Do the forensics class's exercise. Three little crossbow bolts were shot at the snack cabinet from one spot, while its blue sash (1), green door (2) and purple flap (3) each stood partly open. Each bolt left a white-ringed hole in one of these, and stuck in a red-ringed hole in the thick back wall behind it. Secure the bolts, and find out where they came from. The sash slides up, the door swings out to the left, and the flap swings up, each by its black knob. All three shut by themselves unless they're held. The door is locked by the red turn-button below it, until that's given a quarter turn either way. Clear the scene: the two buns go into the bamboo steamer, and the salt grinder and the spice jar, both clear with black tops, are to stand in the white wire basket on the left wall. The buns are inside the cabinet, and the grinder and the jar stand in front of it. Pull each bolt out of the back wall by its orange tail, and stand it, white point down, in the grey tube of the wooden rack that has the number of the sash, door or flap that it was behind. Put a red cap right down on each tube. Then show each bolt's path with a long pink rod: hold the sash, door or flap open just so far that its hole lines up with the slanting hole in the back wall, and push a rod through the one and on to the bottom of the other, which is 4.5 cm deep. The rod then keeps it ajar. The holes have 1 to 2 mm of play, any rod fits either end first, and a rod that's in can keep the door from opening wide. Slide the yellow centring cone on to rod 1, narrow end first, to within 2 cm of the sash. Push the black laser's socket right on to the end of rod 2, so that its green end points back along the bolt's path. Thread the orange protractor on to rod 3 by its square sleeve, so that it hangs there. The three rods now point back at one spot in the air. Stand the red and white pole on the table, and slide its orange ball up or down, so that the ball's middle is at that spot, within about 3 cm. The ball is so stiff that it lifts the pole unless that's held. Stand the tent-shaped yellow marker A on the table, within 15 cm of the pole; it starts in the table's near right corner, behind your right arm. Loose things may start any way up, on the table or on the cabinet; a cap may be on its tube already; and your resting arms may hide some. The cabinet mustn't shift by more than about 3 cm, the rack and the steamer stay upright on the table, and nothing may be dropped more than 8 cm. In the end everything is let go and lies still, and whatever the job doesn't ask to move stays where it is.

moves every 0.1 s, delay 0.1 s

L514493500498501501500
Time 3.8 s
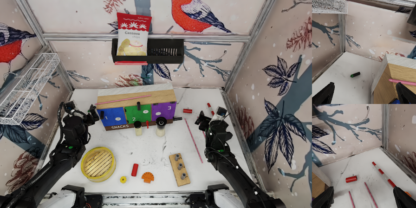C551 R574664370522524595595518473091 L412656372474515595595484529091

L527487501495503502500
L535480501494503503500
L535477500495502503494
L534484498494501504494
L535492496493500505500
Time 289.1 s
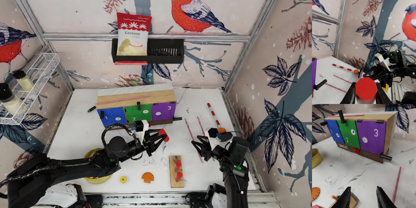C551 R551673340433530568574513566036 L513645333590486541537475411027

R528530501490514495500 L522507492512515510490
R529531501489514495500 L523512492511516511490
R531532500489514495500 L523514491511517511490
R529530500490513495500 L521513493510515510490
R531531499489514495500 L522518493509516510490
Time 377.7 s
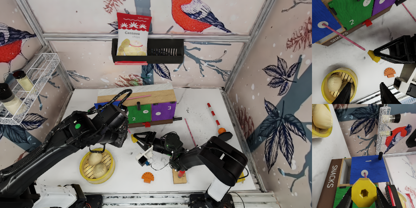C551 R477672342407500536503400508030 L466652333519587545592500461041

R503498493
R502497495
R501498498
hold
hold
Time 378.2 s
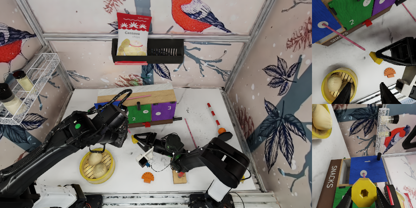C551 R478671341407499536504400508030 L466652333519587545592500461041

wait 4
R499500500499501500490
R499500501
R498500501
R497501505
R496501507
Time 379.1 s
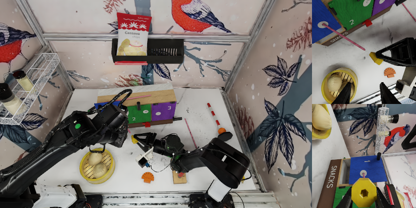C551 R478671340407499537504400508030 L466652333519587545592500461041

R495501507
R495501507
R496502506
R497504505
R497505505
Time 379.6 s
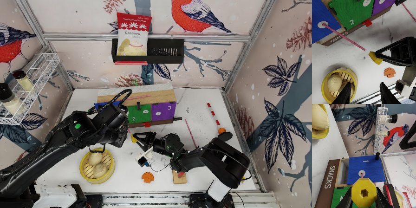C551 R477670341407498537505400507030 L466652333519587545592500461041

R497505505
R498506503
R499504501
hold
hold
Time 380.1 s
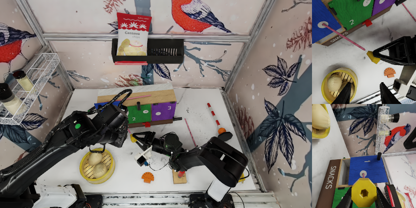C551 R476671342407499537504400508030 L466652333519587545592500461041

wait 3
R500500501500501499490
R500500502
R501500503500503500490
R501499504501504500490
R500499505501503501490
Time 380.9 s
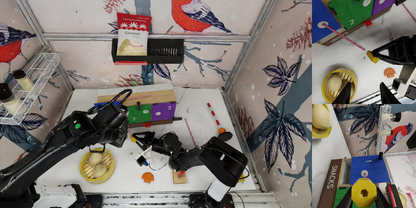C551 R476672342407501538503400509030 L466652333519587545592500461041

R499499506
R498498506
R498496506
R498494506
R497495505
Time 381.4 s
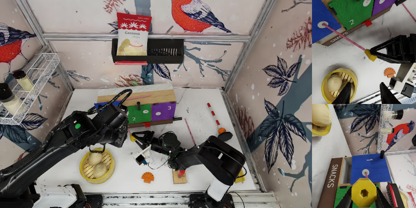C551 R475673344408501539503401510030 L466652333519587545592500461041

R497495506
R497495507
R498495505
R500495504
R501495502
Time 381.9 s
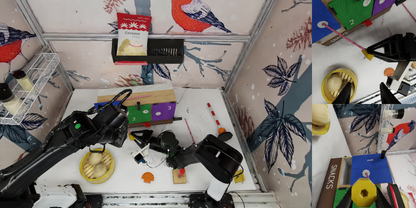C551 R474673345408501539503401510030 L466652333519587545592500461041

R501495502
R501495502
R501495502
R501495502
R501495502
R501495502
R501496501
R501496501
R500497500
R500497500
R500497500
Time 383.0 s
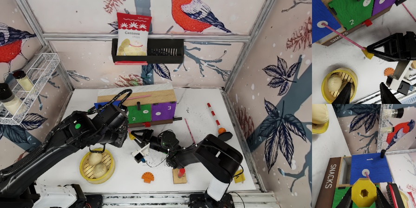C551 R474672346408500539504400509030 L466652333519587545592500461041

R500498500
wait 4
R502500496
R505500492499499499490
R507500489
R508500486499498499490
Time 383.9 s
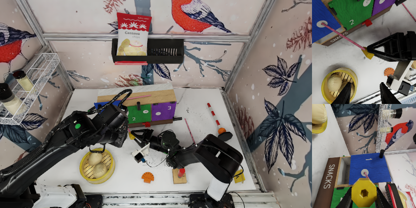C551 R474671346408499539504400508030 L466652333519587545592500461041

R508502486498498499490
R507504486498497499490
R507504485498497499490
R507503485498497499490
R506503486498497499490
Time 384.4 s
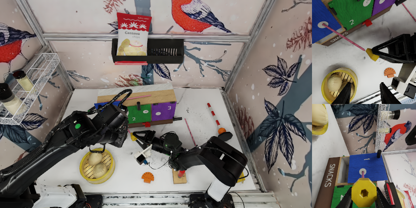C551 R477670343408499539505400508030 L466652333519587545592500461041

R504504489497497499490
R502507490497497498490
R502508491497497498490
R502508491497498498490
R502508491497498498490
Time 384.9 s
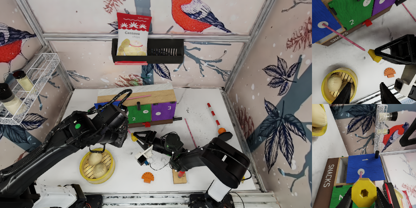C551 R478670342408498539505400508030 L466652333519587545592500461041

R501507493497498498490
R500505496498499499490
R500504498
R500505499
R500504499
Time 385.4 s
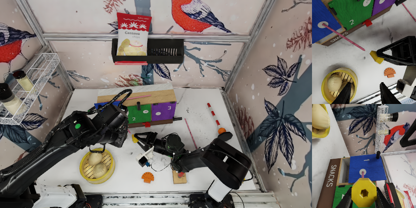C551 R478670341407499538505401509030 L466652333519587545592500461041

R499503499
R500502499
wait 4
R498500500500499500490
R497500500
R496500500501498500490
R495500500
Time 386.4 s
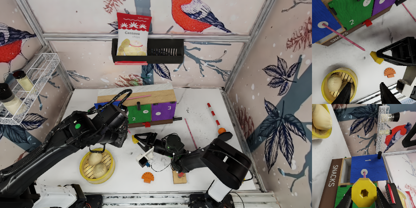C551 R478671340407500537504401510030 L466652333519587545592500461041

R494500503
R492500506501498501490
R492500507
R494499506
R496496505
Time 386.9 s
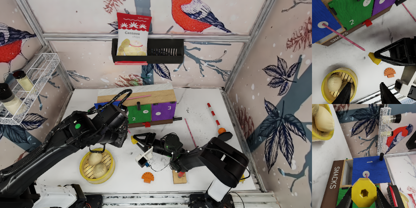C551 R477673340406501535503401511030 L466652333519587545592500461041

R497494505
R498494505
R497494505
R498495505
R499497503
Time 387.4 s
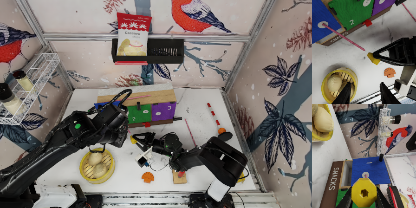C551 R476672341406500535504401510030 L466652333519587545592500461041

R500498501
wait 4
R501500502500502499490
R501499503499504499490
R501499505499505499490
R502499505498506499490
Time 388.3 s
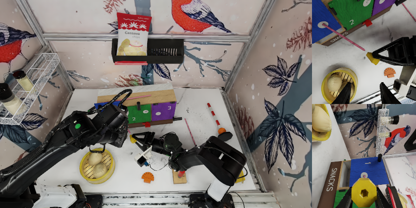C551 R476672341406499535505401510030 L466652333519587545592500461041

R501498506499505499490
R499497506499504499490
R497496506
R497497506
R497499505
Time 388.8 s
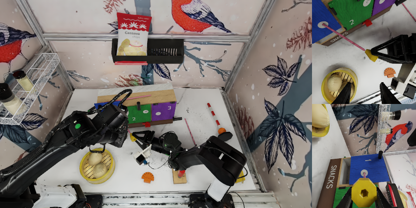C551 R476671343408500538505401510030 L466652333519587545592500461041

R497502506
R497503506
R496503508
R497503505
R498503504
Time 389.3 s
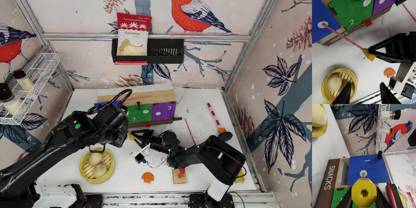C551 R474671345408500538505401510030 L466652333519587545592500461041

R499502502
R499502502
R499502502
R499502502
R499502502
R500502502
R500501502
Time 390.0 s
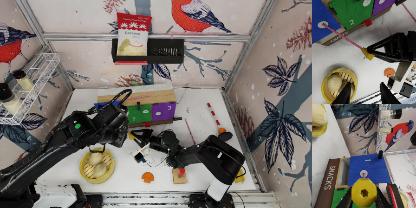C551 R474671345408500539504401511030 L466652333519587545592500461041

hold
hold
hold
hold
R495501507
R491501514501500501490
